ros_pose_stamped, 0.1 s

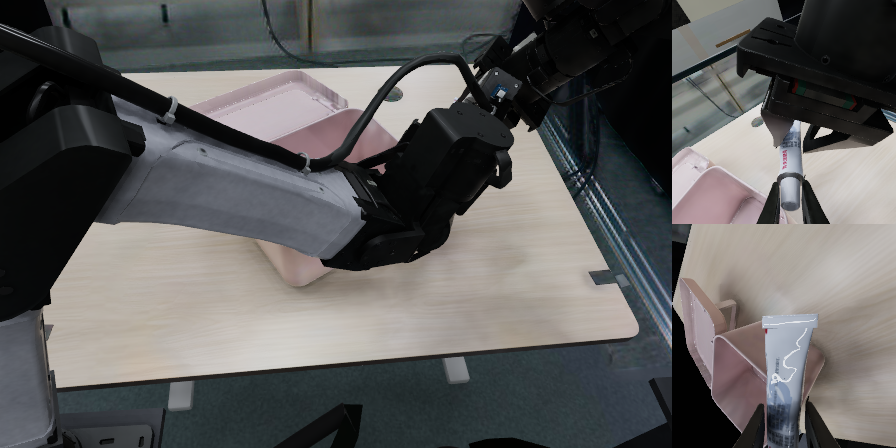R 345 -74 180, 31 44 -84, -48 -69 -54, 26. L 294 -43 192, 87 -41 -26, -48 -83 -29, 14. Camera -119 136 566, 61 -8 -79, -7 -100 4
right_pose: {position: {x: 0.3447, y: -0.0736, z: 0.1799}, orientation: {x: -0.916, y: 0.287, z: -0.085, w: 0.269}}
right_gripper: {position: 0.0258}
left_pose: {position: {x: 0.2938, y: -0.0435, z: 0.1922}, orientation: {x: 0.740, y: -0.289, z: 0.605, w: 0.043}}
left_gripper: {position: 0.0142}

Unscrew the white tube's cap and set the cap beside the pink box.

right_pose: {position: {x: 0.3437, y: -0.0729, z: 0.1792}, orientation: {x: -0.916, y: 0.287, z: -0.081, w: 0.268}}
right_gripper: {position: 0.0209}
left_pose: {position: {x: 0.2932, y: -0.0417, z: 0.1899}, orientation: {x: 0.793, y: -0.057, z: 0.565, w: 0.220}}
left_gripper: {position: 0.0100}
